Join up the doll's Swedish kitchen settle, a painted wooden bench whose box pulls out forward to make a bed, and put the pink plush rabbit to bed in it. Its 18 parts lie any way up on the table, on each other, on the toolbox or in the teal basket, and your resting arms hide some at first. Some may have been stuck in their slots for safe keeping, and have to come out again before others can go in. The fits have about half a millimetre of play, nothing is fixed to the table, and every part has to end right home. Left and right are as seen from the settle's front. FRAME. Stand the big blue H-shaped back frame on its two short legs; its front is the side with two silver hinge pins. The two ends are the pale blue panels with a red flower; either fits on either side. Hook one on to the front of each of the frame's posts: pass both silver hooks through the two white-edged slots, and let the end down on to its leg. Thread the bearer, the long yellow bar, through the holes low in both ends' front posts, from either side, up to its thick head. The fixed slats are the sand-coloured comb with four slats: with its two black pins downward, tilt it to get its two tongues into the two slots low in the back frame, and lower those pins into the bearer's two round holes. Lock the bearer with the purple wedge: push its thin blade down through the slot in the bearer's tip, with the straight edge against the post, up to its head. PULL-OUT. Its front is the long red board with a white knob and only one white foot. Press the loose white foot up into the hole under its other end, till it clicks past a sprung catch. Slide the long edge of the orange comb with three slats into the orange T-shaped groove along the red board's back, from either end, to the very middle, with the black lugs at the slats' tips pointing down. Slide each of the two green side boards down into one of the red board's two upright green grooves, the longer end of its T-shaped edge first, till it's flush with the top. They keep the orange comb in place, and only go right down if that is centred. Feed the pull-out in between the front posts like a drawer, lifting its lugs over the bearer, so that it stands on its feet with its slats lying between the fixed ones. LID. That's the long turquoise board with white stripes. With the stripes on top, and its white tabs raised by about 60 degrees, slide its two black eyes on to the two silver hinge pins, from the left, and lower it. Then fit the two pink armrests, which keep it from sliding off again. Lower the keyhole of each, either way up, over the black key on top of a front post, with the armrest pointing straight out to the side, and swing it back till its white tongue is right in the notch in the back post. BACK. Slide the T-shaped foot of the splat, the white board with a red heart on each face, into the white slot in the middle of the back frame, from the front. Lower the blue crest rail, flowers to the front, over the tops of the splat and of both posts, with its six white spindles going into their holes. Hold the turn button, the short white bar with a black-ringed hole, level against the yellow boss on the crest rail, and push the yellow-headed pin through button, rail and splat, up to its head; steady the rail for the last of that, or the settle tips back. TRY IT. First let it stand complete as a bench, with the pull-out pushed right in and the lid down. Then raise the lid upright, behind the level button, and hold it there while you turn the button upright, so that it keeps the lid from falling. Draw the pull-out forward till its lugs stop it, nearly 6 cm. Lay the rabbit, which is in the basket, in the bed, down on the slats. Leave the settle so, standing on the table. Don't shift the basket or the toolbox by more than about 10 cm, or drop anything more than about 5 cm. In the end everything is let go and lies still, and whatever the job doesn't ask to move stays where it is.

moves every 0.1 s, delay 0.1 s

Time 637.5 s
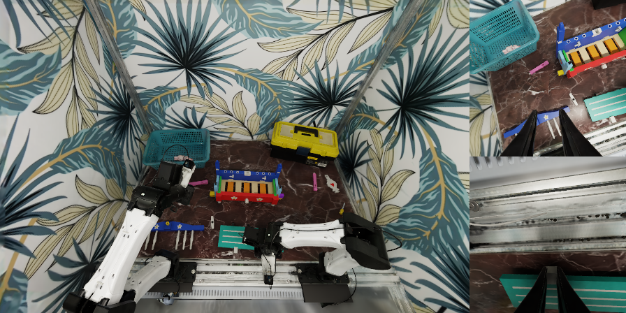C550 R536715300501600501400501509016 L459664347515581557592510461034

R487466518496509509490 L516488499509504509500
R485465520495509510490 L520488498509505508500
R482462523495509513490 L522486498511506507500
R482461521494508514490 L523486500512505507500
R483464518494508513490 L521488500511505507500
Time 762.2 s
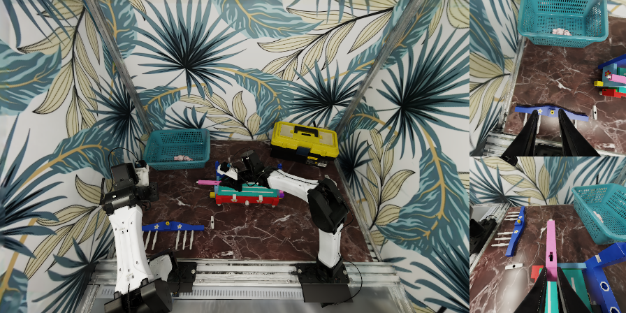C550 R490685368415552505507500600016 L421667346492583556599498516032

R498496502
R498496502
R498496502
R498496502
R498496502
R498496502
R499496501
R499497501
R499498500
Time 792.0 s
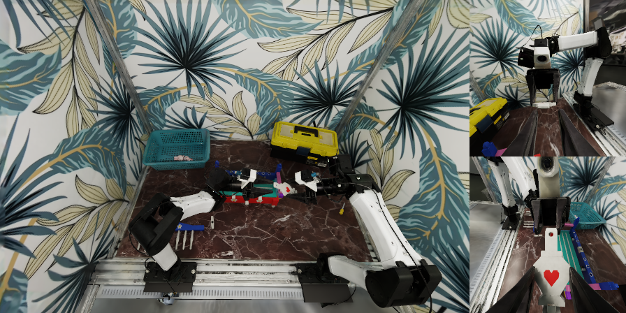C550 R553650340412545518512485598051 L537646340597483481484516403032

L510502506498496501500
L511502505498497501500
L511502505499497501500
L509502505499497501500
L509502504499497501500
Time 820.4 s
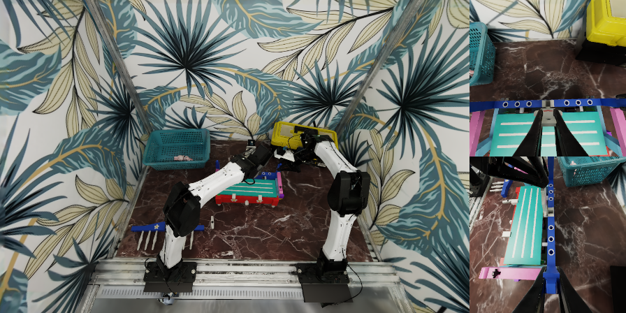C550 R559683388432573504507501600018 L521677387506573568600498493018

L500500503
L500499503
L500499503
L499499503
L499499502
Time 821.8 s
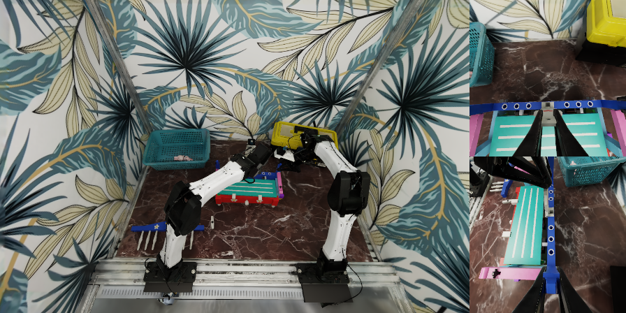C550 R559683388432573504507500600018 L521678389506573568600498493018

L500499505
L499499505
L499499504
L499499504
L500499503
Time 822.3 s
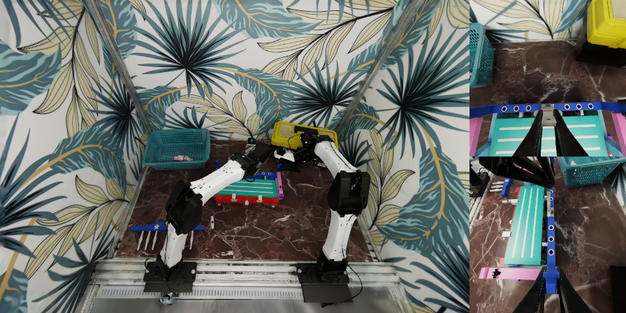C550 R559683388432573504507500600018 L521678390506573568600498493018

L499499503
L499499503
L499499503
L499499503
L499499502
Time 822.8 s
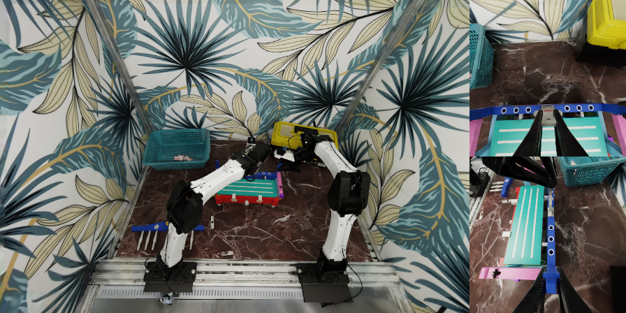C550 R559683388432573504507500600018 L521678391507573568600498493017

hold
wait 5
L500499501501499500518
L500499501501499500518
L500499501501499500515
L501502498
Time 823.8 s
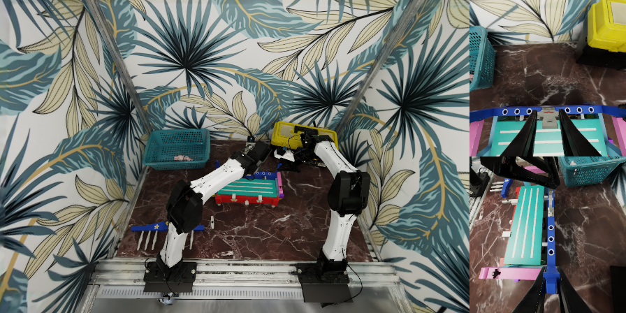C550 R559683388432573504507500600018 L520677392506572569600498494034

L502504497
L502504497
L502504497
L501504497
L500504498
L500504498
L500504498
L500504498
L500504498
L500503498
L500502499
hold
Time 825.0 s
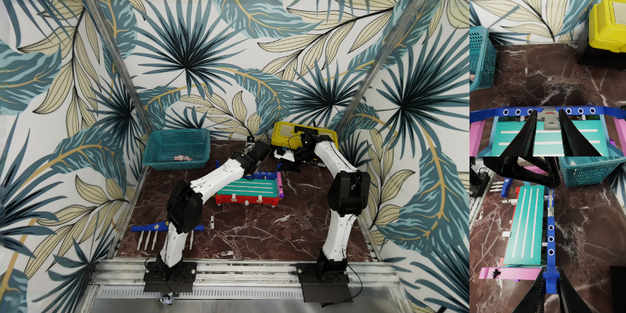C550 R559683388432573504507500600018 L520677392505572569600498494034

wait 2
R500500500500500500517
R500500500500500500517
R500500500500500500515
R503503499
R504504499499500497500
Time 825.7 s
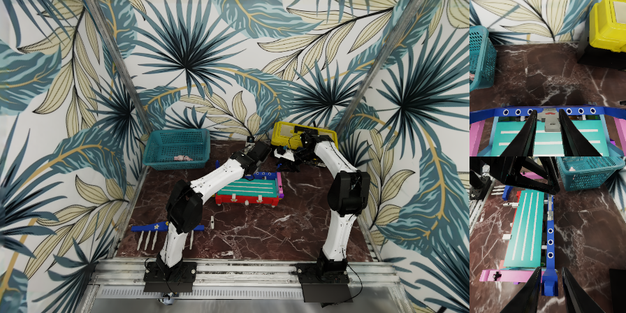C550 R558682388429571505506500600033 L520677392505572569600498494034

R504504499499500497500
R504504499499500497500
R504504499499500497500
R503503499
R503503500
R502502500
hold
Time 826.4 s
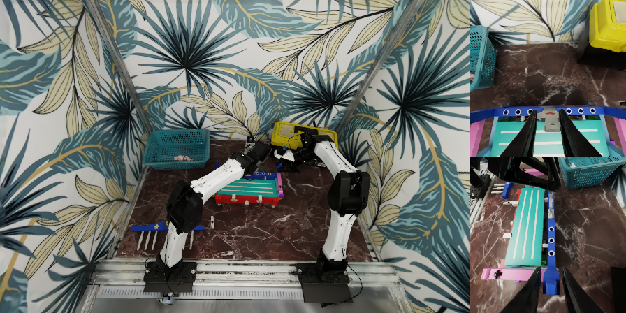C550 R558682387431572504507501600033 L520677392505572569600498494034

hold
hold
hold
R506493501 L501493492499501500500
R513487501 L502487484
R517482499 L502481478
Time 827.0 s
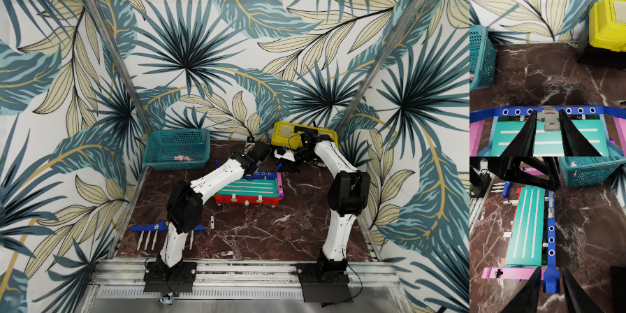C550 R559681388431573504506500600033 L520678392505573568600499494034

R521481497 L500472475
R522493491497505498500 L484467475499499501519
R520504486495509496500 L468463476497497503519
R520510482494513494500 L457464477496496505510
R521504484497516493500 L454472475494496507500
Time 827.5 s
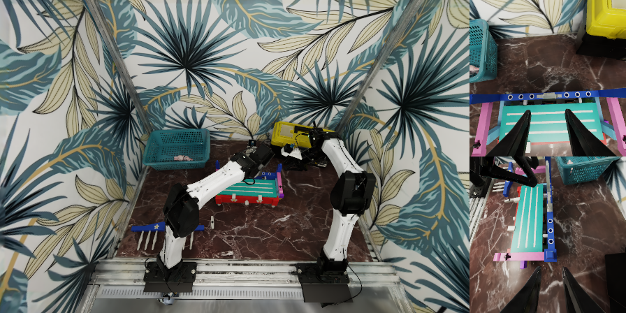C550 R566680386433574504511504599033 L519674383504577564600501492052

R523498489501518493500 L450480474492496508500
R523498492502518494500 L451486473491496508500
R523501494501519494500 L451492470490497508500
R523504494500519494500 L452496469489497507500
R522505493500519494500 L453498469489498506500
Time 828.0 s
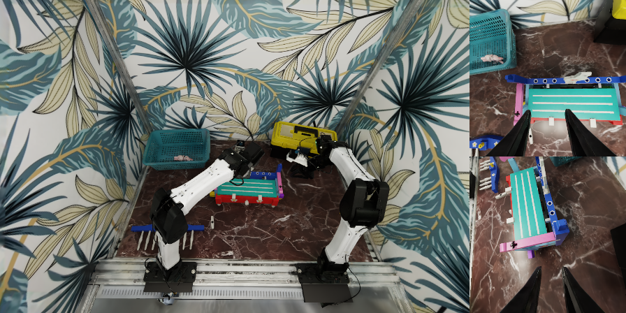C550 R574683379441580512530507595033 L503670374494583556599510495052

R522504493501519494500 L454499470489498504500
R523503493502520495500 L454501470489498504500
R522503493502520495500 L457502471489499503500
R523503494502520495500 L458503471489500503500
R522503494502520495500 L459505470489500502500
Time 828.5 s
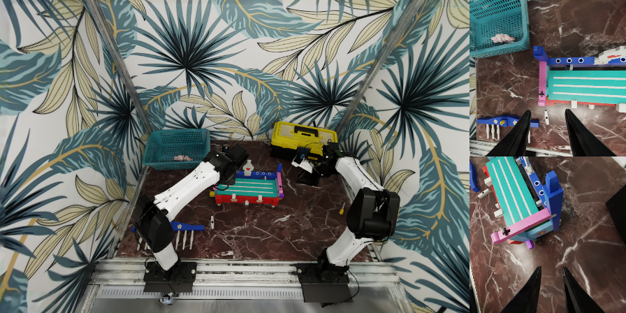C550 R581687374451584521550508586033 L487673365487589543599515498052

R522503494502520495500 L460505470490500502500
R523504493503521496500 L460506470490500501500
R523504494503521496500 L461506471490500500500
R523504494503520496500 L462507472490501499500
R522503495504520496500 L463508471490501498500
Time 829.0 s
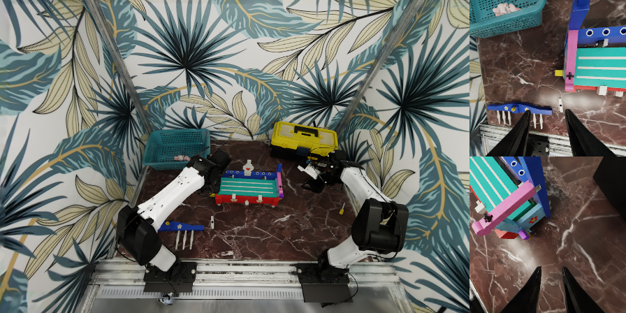C550 R589690369461588528568507573033 L471678355484594531599517499052

R523503495504521496500 L464509470490501498500
R522503494504520497500 L466509471490502497500
R523503495504521497500 L466511472490502497500
R523504495504521497500 L466513472491502496500
R522504494505520497500 L468513472491502496500
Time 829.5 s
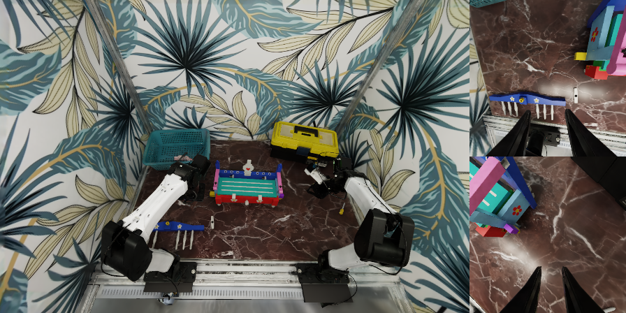C550 R596694364472589535583504556033 L456684347486597518599514501052

R523503495505521497500 L470514474492503495500
R523503495506521497500 L472516475493503494500
R523503496506521497500 L473517476494503494500
R523503495506521497500 L475519478495503493500
R524503495507521497500 L476520480496504493500
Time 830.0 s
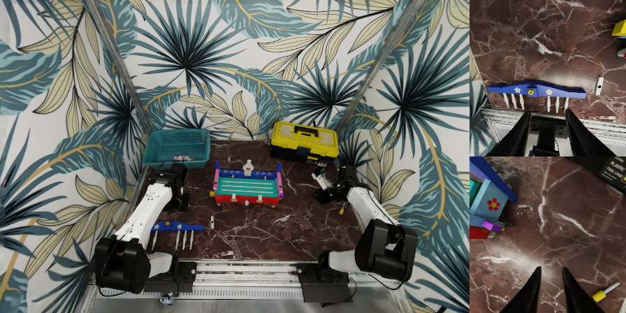C550 R602697359483590540593501536033 L442693337490599506599510504052

R523502496507520497500 L477521481497504493500
R524503495507521497500 L478523483498505493500
R524502496508521497500 L478524484499505493500
R524502496508521497500 L479524486499505493500
R526503494509523497500 L488514493501505495500
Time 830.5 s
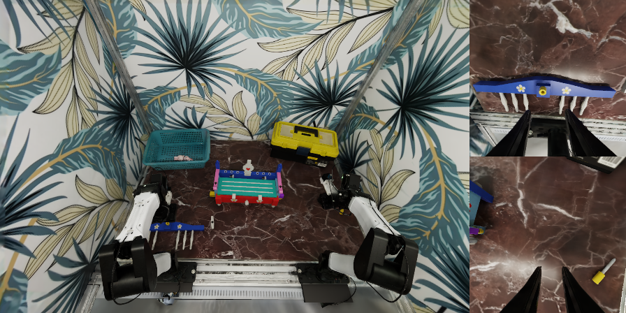C550 R609701354495590544599499514033 L430704328498600498600502506052

R529504493510525496500 L497504499502506496500
R532505491510528496500 L502499502502506497500
R533504492511529496500 L503498500501504498500
R534503493512529496500 L503498499500503498500
R534503493513529496500 L503498498
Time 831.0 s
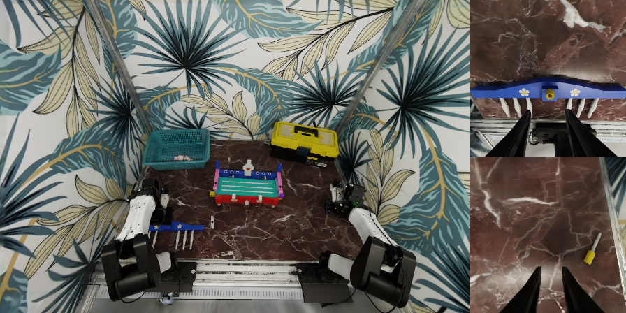C550 R617706348511588546599496484033 L428707328500600499600500503052

R527498497512521496500 L502498498
R525497499512520496500 L502498498
R524495500513519496500 L501498498
R523497498512519496500 L500498498
R519496499510514496500
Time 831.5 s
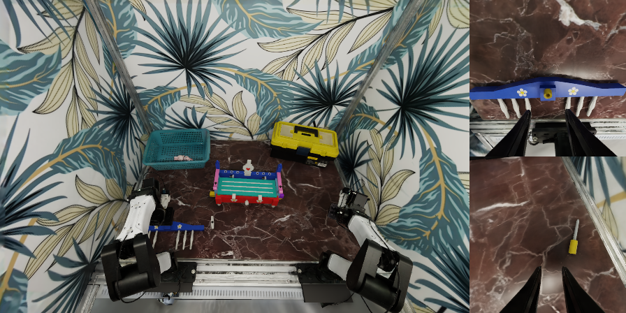C550 R625710343524585547592497460033 L429707328502600499600498501052

R517494501510512496500
R516494501510511496500 L499498501
R516495499510512496500 L499499502
R515495499509511496500 L499498502
R515494500509511496500 L499499502
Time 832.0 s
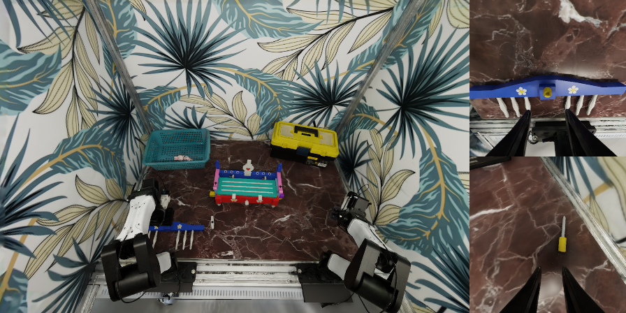C550 R628711341530583547586498449033 L429707327502600498600498501052

R515494500509511496500 L499499502
R514494500509510496500 L499499502
R511494501508507496500 L500499502
R509493502507505496500
R508492503507504496500
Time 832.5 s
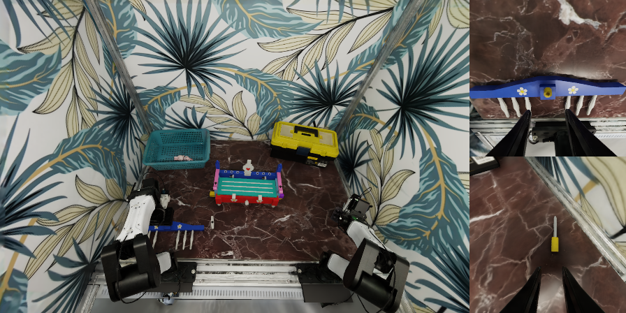C550 R631712340534581547582499443033 L429707327502600499600498501052

R507493503506504496500
R507493502506504496500
R506493502505503497500
R504494503504502498500
R503497502
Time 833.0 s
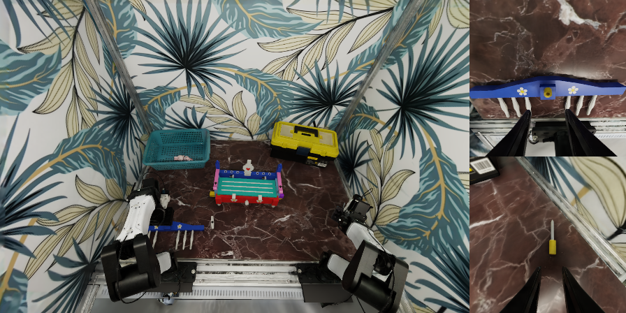C550 R632711341538578550580499440033 L429706327502600499600498501052

hold
hold
hold
hold
L500510500
L500517500
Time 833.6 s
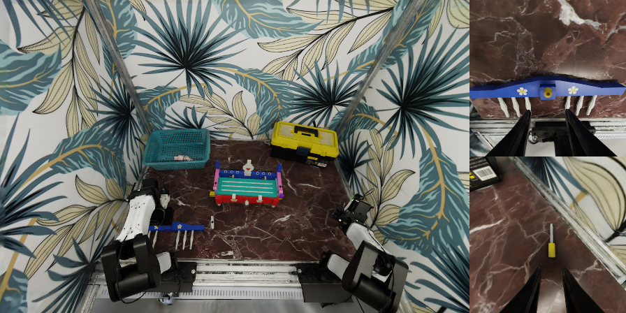C550 R633710341539577551580500440033 L428706328502600499600498502052

L501523499500500500500
L502520496
L502519497
L501518498
L502519496
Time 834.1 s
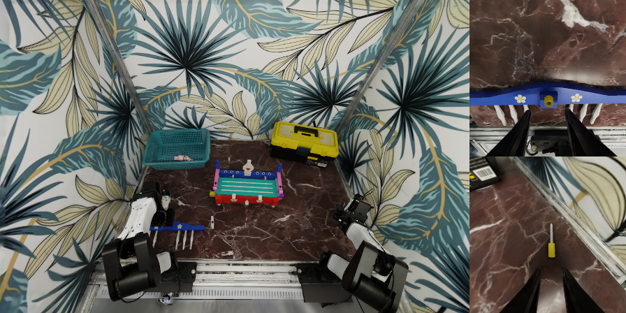C550 R633710341539577551580500439033 L428711328501600502600499502052

L502518496
L502517496
L502514495
L503514495
L503514494
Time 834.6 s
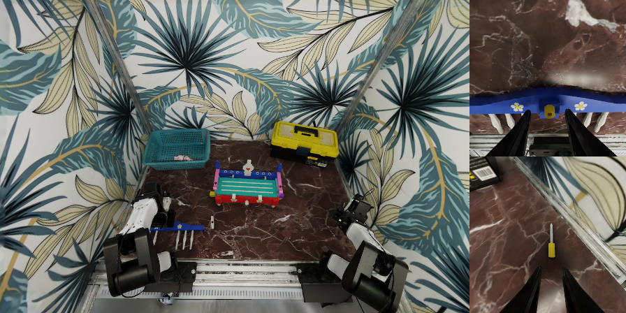C550 R633710341539577551580500439033 L428715329501600502600499502052

L503513493497501499500
L503511493497501499500
L503509493497501499500
L503508493497501499500
L503508492496501499500
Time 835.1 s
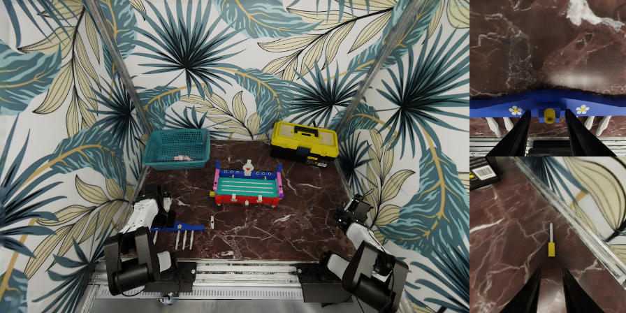C550 R632710341539577550580500439033 L428716329501600503600499502052

L503508492496501499500
L503506493497501499500
L502504496
L501501499
L501502498
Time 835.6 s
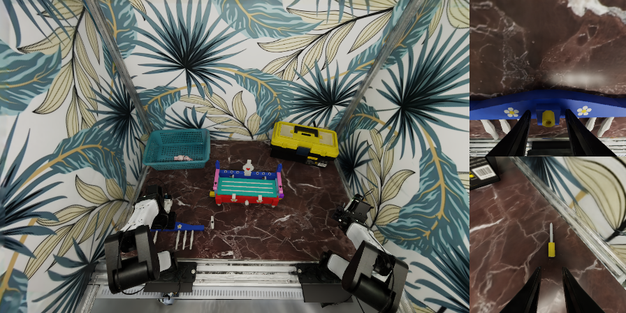C550 R632710341539577550580499439033 L429718328502600501600498502052

L501502498499500500460
L501502498499500500460
L501502498499500500467
L500501498499501500472
L500501498499500500472
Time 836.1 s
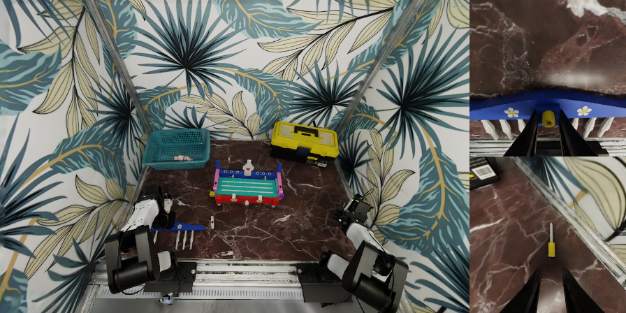C550 R632710341539577550580499439033 L429718328502600501600498502030

L500501498499500500472
L500501498
L500501498
L500501498
L500501498
L500501498
L500501498
L500501498
L500501498
R504507506 L500501498
R507512510 L500501498
R510514513 L500501498
R509504513503499498500 L500502498
R510498515505499496500 L500501498
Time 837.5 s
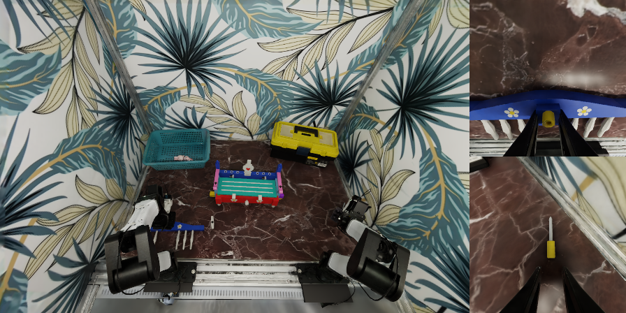C550 R633716341537581546579499439033 L429718328502600501600498502030

R509497515505499496500 L500501498
R509499514504499497500 L500501498
R508499513504499497500 L500501498
R508498513504499497500 L500501498
R507495513504499497500 L500501498
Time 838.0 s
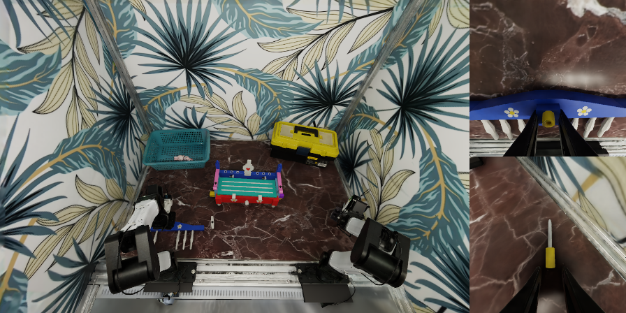C550 R635719344537580547579499439033 L429718328502600501600498502030

R507496512503499497500 L500501498
R507498511502499498500 L500501498
R506498510 L500501498
R504498507 L500501498
R503499504 L500501498
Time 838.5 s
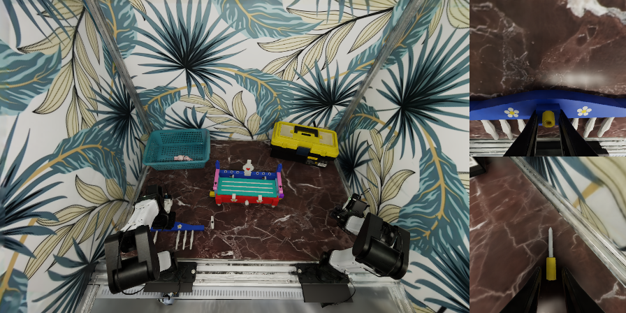C550 R637719346539578550579499439033 L429718328502600501600498502030

R502499503 L500501498
R502498503 L500501498
R502499503 L500501498
R502498503 L500501498
R501499502 L500501498
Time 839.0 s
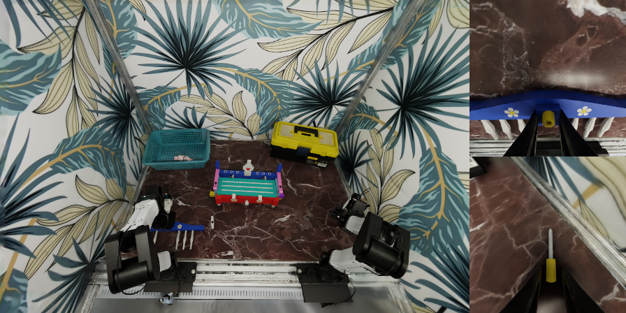C550 R637719347539578550579499439033 L429718328502600501600498502030

L500501498
L500501498
L500501498
L500501498
L500501498
L500501498
R500499501501500500467 L500501498
R500499501501500500467 L500501498
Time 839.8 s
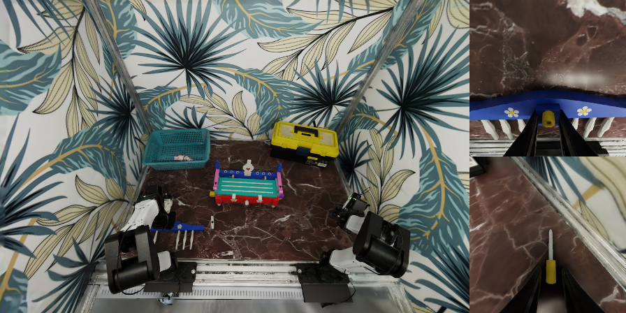C550 R637719347539578550580499440024 L429718328502600501600498502030

R500499501501500500487 L500501498
R500499501501500500489 L500501498
R500499500501500500489 L500501498
R500499500501500500489 L500501498
L500501498
L500501498
L500501498
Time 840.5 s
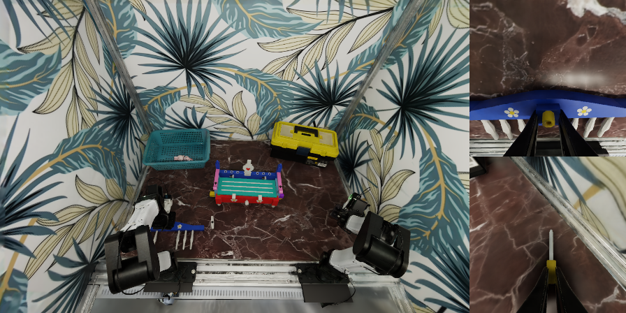C550 R637719347538578550580499440012 L429718328502600501600498502030

L500501498
L500501498
L500501498
L500501498
L500501498
R500491500 L500493498
R500482500 L500484498
R500475499 L500475498
R500472500 L500468500
R491476503497495501490 L496465516506501503490
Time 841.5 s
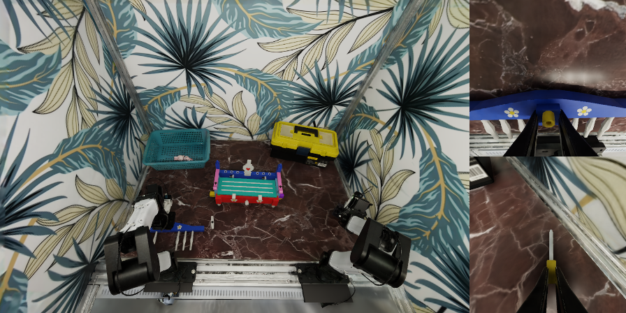C550 R637714347540576552580499440012 L429715327502600499600498502030

R481481505496489502490 L494467527511502505490
R475486506495485503490 L492470534513502506490
R471487507496483503490 L490469538515502507490
R471485508497482502490 L489466543517501508490
R471483509498482502490 L489465546519501509490
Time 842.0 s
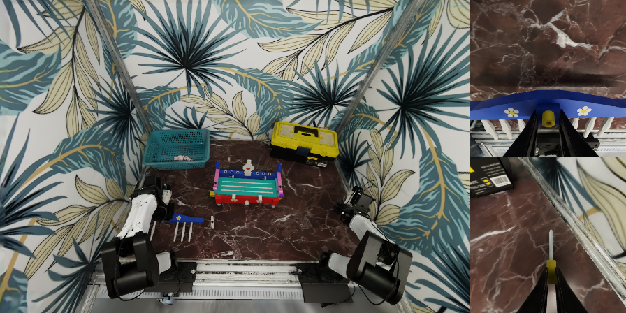C550 R632707349532577555586500449012 L428706335499600509600501498030

R472481510498481501490 L489463547520501509490
R472481510498481501490 L489462548520501509490
R471481509499481501490 L489460548520500509490
R470481509499481501490 L490458550521500509490
R470480509499481501490 L491457550521500509490
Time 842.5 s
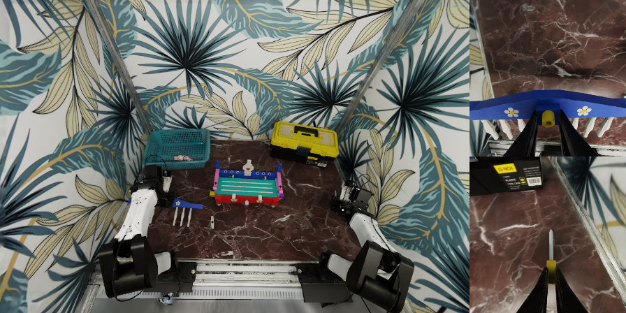C550 R623700352519577560595501469012 L427696350493596528599509495030

R471480509499481501490 L492457549521500508490
R471479509500481501490 L493454549522499508490
R470479508500481502490 L494452549522499508490
R469479508500480502490 L495450549523499508490
R469478508501480502490 L497448549524499507490
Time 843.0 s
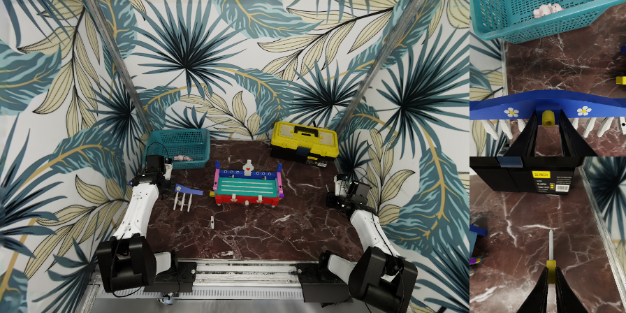C550 R615694356505577563599502489012 L428686363488589544599516494030

R469479507501480501490 L498446549524499507490
R469480507501481501490 L499444549524499506490
R468480507501481502490 L501442548525499506490
R469479507501481502490 L502440547526498505490
R469480507501481502490 L504439545526498505490
